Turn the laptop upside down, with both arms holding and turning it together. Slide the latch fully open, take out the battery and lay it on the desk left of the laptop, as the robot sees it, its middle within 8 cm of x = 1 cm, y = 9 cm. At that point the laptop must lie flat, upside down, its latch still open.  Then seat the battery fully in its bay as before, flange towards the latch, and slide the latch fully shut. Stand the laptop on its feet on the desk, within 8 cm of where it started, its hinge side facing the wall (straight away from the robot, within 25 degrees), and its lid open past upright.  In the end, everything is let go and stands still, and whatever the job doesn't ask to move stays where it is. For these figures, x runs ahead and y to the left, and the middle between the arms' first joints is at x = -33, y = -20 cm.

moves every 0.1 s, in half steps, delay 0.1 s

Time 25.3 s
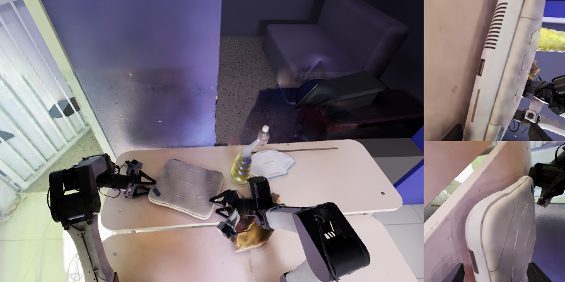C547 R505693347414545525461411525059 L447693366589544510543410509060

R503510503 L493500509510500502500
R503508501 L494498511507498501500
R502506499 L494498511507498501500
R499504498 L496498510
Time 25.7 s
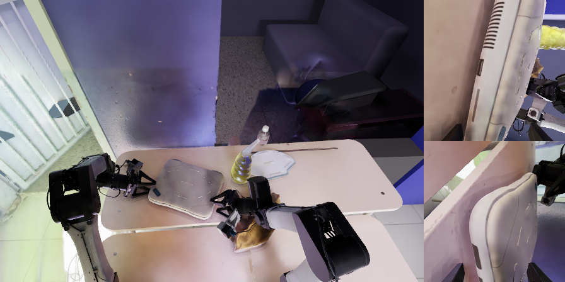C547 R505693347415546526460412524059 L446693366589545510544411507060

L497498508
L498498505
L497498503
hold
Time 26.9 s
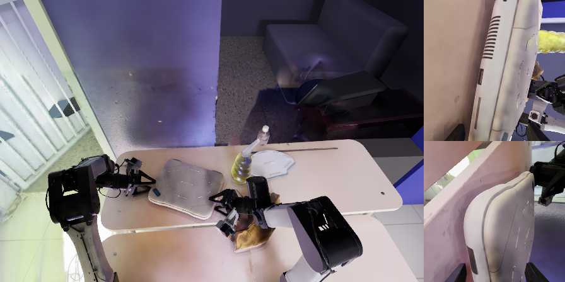C547 R503694349413542526463410522054 L446693368589543514543410503054

R481508506502500504500 L528504484492500491500
R482508508 L532504482492502491500
R483508507501500502500 L530504483492502492500
R484508504 L528504484493504494500
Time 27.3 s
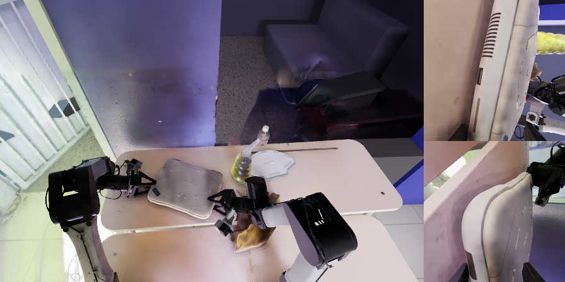C547 R502694350412539526466408521050 L447694368590541516541409504051

R486508504 L527504482491504493500
R488508503 L527504482491504493500
R488508503 L527504482491504493500
R488508503 L527504482491504493500
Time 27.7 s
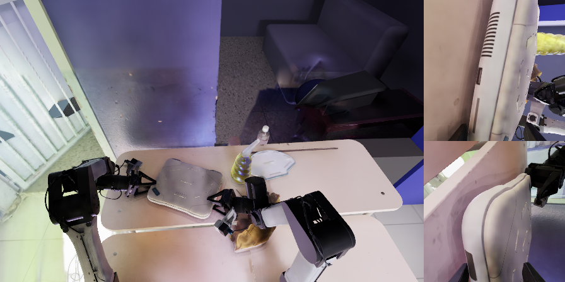C547 R501694350411538526466408520050 L447694368589542517542409503051

R488508503 L527504482491504493500
R488508503 L527504482489504494500
R488508503 L527504482489504494500
R490508502 L527504482489504494500
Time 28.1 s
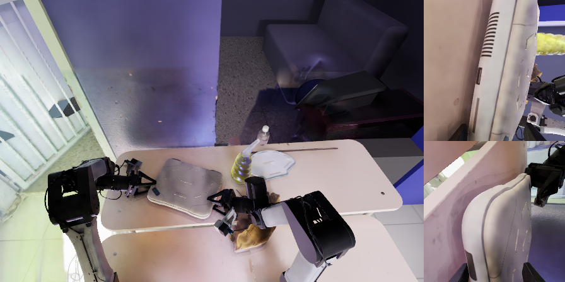C547 R501694350411538526466408520050 L447694368589542517542409503051

R488508503 L527504482491504493500
R488508503 L525504483491504493500
R488508503 L525504483488506492500
R490508502 L525504483488506492500
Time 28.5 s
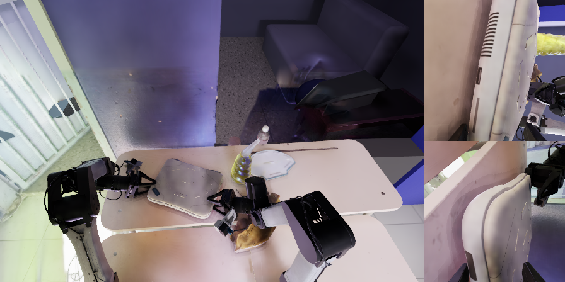C547 R501694350411538526466408520050 L447694368589542517542409503051

R490508502499500498495 L522506484488506492495
R491510499499500498495 L517506488488506492495
R491510499499500498492 L514506492488504492492
R494510501501500497492 L510506493487504490492
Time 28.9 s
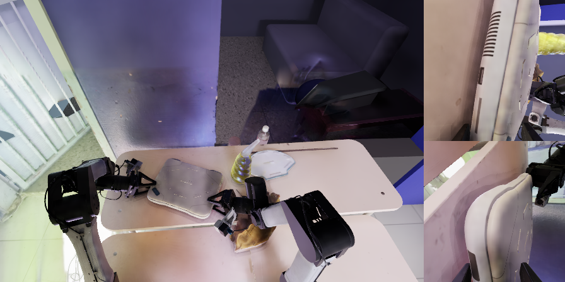C547 R501695350412539526466408522042 L446695368589543516543410503043

R496510500501502497492 L507504497490504491492
R495508498502500499492 L504502498489502489492
R494498501503500503492 L506492499487500486492
R493486503505500507492 L509482501488498481492
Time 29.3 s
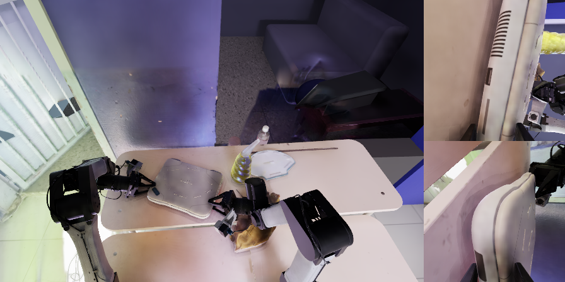C547 R502696350412539526466409522035 L446696368589543514542410504034

R492478506507500510495 L511472500484496478492
R492470508507500512495 L512464502483494475495
R492470508505500513506 L513464499483494475495
R492472508505500511500 L513466499483492475506
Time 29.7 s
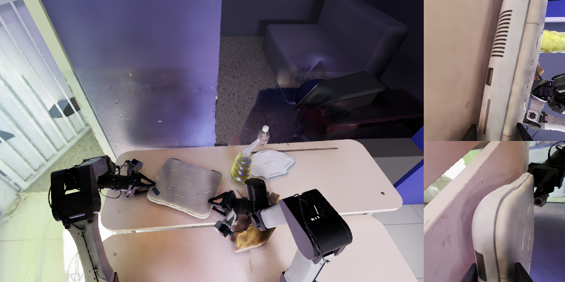C547 R502696350411538527467408521034 L446696368590542513542409504034

R492472508507498510500 L513466499483492477500
R492472508506498508500 L513466499483492477500
R492472508506498508500 L513466499483492477500
R492472506506498508500 L513466499483492477500
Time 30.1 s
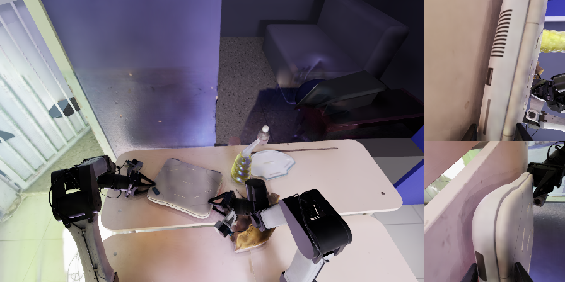C547 R502696350411538527467408521034 L446695368590542512541409504034

R492474508506498508500 L513466499483492477500
R492474508506498508500 L513468499486492478500
R492476508508498508500 L512470497487492479500
R492480508509498505500 L512474497490492482500
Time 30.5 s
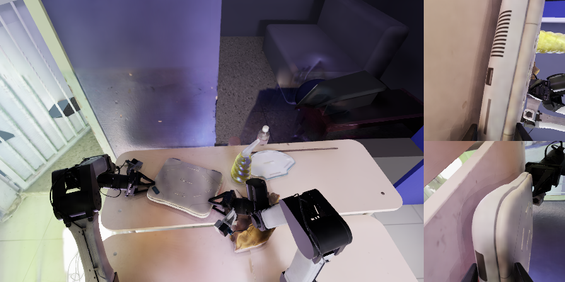C547 R502695350411536527470408524034 L446694368591539512538408507033

R492482506510498502500 L514476496492494486500
R492484506512498502500 L513480495493496488500
R493486505512498502500 L513482495493498490500
R493486505513496501500 L513482495493498490500
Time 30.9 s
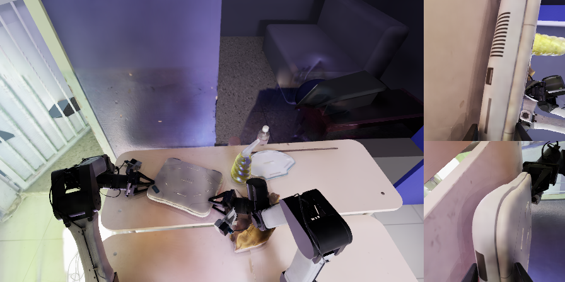C547 R502694350410535527471407525034 L446694369592537514536407509033

R493486505513496501500 L513482495494498492500
R493488505513496499500 L515484494494498492500
R493488505513496499500 L513484495494498492500
R493488505513496499500 L513484495494500492500
R493488505513496499500 L513484495494500492500
R493488505513496499500 L513484495494500492500
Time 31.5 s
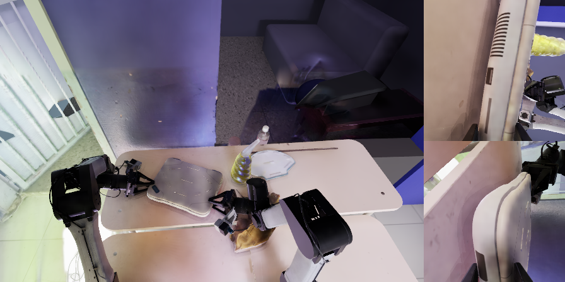C547 R502694350410535527472407525034 L446694369592536514535407509033

R493488505513496499500 L513484495495500493500
R493488505513498499500 L513484495495500493500
R493488505513496499500 L513484495495500493500
R495478509508500503500 L514474496490498491500
R494470511504504505500 L514466498485496489500
R495462513499506507500 L516458502480494489500
R496458515497508508500 L516454502477494488500
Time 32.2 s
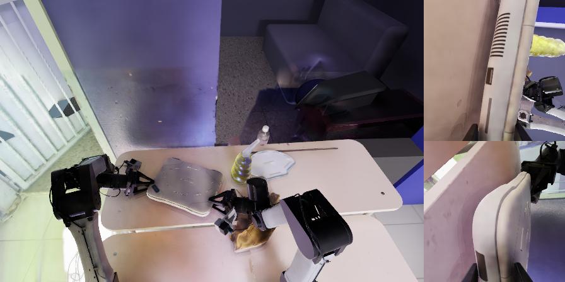C547 R502693350410534527474408528034 L446692369592536514534407513032

R496456517494510507500 L517452504477494488506
R496454517494510507500 L517452504479494487500
R496462515498508505500 L518460501485496489500
R495472513 L517470499490498491500
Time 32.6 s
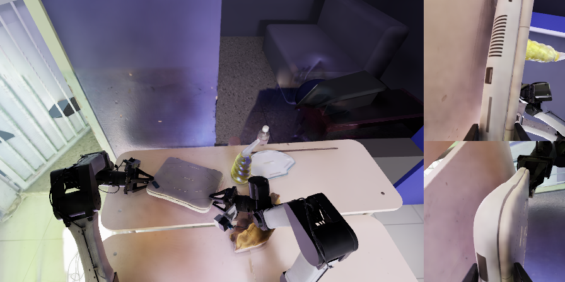C547 R502689351410532529479409535033 L446688370593533514530407523031

R494478511 L516476497495500493500
R494480511506500499500 L516478497496500495500
R493480509508500499500 L516478497496500495500
R493480509508500499500 L516480497
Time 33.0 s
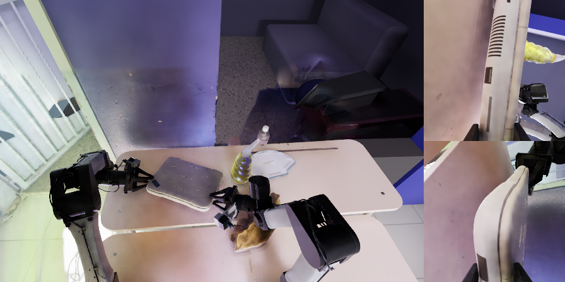C547 R502689352410532530480409536033 L446688370593533514529408525031

R493480509508500499500 L516480496
R493482509508500499500 L516480496
R493482509508500499500 L516480496
R493482509508500499500 L516480496
R493482509508500499500 L516480496
R493482509508500499500 L516480496
R493482509508500499500 L516480496
R493482509508500499500 L516480496
R486480513508500499521 L516480496
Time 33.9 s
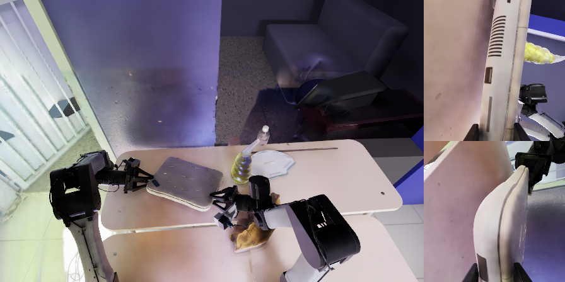C547 R502688352410532530480409536033 L446688370593533514529408525031

R478480516508500499521 L516480496
R474486515507500497513 L514482496
R479502511504502494500 L504488500506502499500
R478506514504502494500 L499492503510502502500
